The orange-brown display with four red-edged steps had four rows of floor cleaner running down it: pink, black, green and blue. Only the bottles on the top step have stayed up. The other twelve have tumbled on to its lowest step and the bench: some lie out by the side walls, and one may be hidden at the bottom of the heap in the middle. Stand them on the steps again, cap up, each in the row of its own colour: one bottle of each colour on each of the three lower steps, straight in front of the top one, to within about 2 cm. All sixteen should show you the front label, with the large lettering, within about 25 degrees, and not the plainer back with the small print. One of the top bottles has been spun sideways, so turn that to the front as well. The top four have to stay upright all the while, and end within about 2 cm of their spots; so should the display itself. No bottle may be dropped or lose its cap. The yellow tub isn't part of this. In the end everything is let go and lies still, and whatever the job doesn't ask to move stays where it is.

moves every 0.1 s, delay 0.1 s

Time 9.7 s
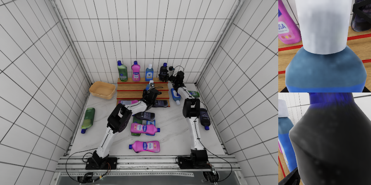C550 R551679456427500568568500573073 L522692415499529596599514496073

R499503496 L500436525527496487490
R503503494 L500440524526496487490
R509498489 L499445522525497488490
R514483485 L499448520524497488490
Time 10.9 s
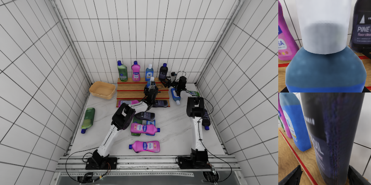C550 R557691447425507566567508574074 L525686424500509600600508499073

R514456493511501500500 L496468501509499493490
R514456493511501500500 L497476500506499495490
R512456495510502500500 L499482499504500497490
R510457497510502500500 L500485498503500498490
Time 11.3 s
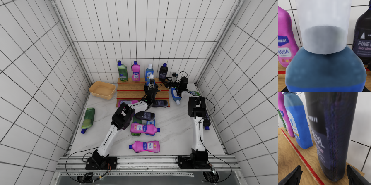C550 R560690445425507566566508575074 L524680425499502600600502501073

R508456499511502500500 L501487498
R507458499510502500500 L501489498
R508459499510502500500 L501492499
R508459499510503500500 L501496499
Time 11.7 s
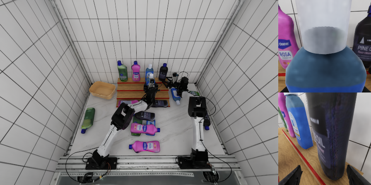C550 R560689445425506566566507575074 L524677425498500600600501502073

R507462500509502500500
R505472500507502500500 L502503500
R503488501503502500500 L502504500
R501502502 L502504500
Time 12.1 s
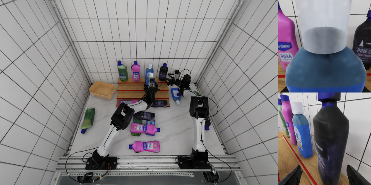C550 R561677444425499567567499575074 L523676425498500600600500502073

R500508502 L501504500
R500508502 L501504500
R500508502 L501504500
R500508501 L500503500
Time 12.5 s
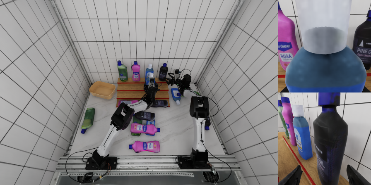C550 R562677444426499567567499574074 L523676425498500600600500502073

R499507501 L500503500
R499507501 L500503500
R499507500 L500503500
R500507500 L500503500
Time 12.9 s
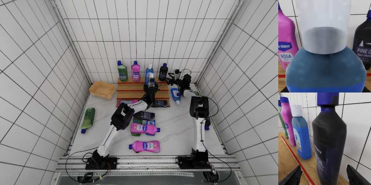C550 R562678444426500568568500574074 L523676425498500600600500502073

R500507500 L500503500
R500506500 L500503500
R500506500 L500503500
R500505500 L500503500
R500504500 L500503500
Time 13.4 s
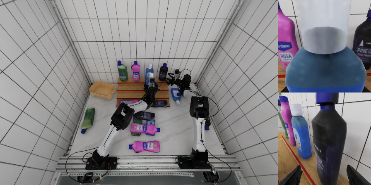C550 R562678444426500568568500574074 L523676425498500600600501502073

R499504500 L500502500
R500503500 L500502500
R500503500 L500502500
R500503501
R499503500 L500502500
R500503500 L500502503
R500502500 L500502507
L500502514
L500502521500501500490
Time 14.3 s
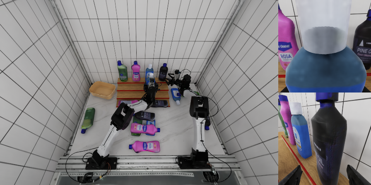C550 R562679444426500568568501574074 L524674425498499600600500502073

L498509528
L497522532498502503490
L498536532496502505490
L501544530495503505490
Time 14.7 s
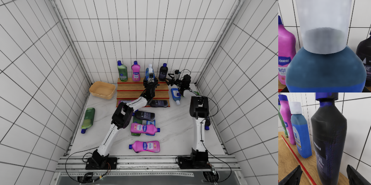C550 R562679444426501568568501574074 L522668434497495600600497502073

L504551523495503505490
L506552517495503504490
L506547510496503503490
L505540506497502502490
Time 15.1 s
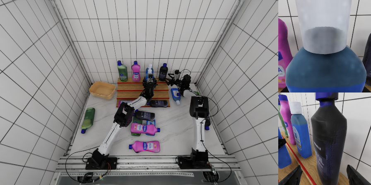C550 R562679444426501568568501574074 L522679439498498600600500502073

L503535504497502502490
L501532503496501503490
L501534503496501503490
L501539503494501504490
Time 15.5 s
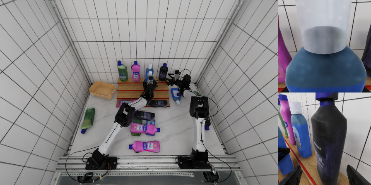C550 R562679444426501568568501574074 L523683439499500600600501501073

L501543502493501505520
L500544502493501505520
L500541502493501505516
L500546502492501506500
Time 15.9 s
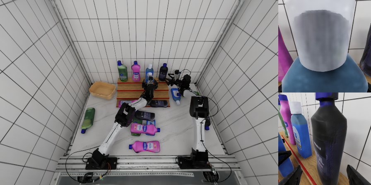C550 R562679444426501568568501574074 L523684439499499600600501501090

L500545498491501506500
L500542494492501506500
L500537485493501505500
L501531477493501505500
